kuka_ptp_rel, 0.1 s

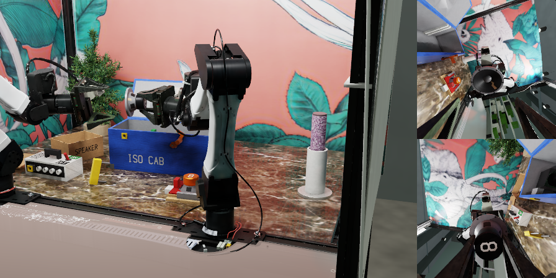R joints 35 76 31 50 -46 80, 231 0 237, 18 98 3, 19 0 -98, 42. L joints -19 59 15 51 61 -81, 209 98 232, 24 -97 6, -28 -1 96, 91. Camera -973 -642 518, 90 34 -27, 35 -94 0

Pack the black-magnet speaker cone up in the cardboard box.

R: PTP_REL {A1 0.00, A2 0.03, A3 -0.01, A4 0.06, A5 0.00, A6 0.00}
R: GRIP(0.0)
L: GRIP(92.8)
